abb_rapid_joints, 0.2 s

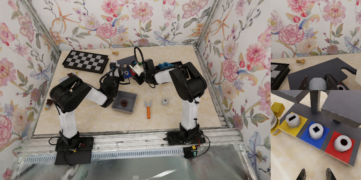R joints 27 111 58 11 -14 -14, 413 -48 56, 53 55 -65, 72 -69 1, 29. L joints -42 113 41 75 -33 2, 409 55 173, 99 -16 6, -16 -99 1, 27. Camera -183 -39 834, 53 0 -85, -5 -100 -3
T_ROB_R: MoveAbsJ [26.8,111.3,58.0,11.5,-14.3,-14.0], vmax, fine, tool0;
T_ROB_R: g_MoveTo 29.4;
T_ROB_L: MoveAbsJ [-42.0,112.5,41.2,75.5,-33.2,1.9], vmax, fine, tool0;
T_ROB_L: g_MoveTo 27.1;

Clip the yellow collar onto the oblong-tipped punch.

T_ROB_R: MoveAbsJ [26.8,111.1,58.1,11.5,-14.3,-13.7], vmax, fine, tool0;
T_ROB_R: g_MoveTo 30.0;
T_ROB_L: MoveAbsJ [-41.6,114.3,41.9,76.8,-33.9,3.6], vmax, fine, tool0;
T_ROB_L: g_MoveTo 0.0;
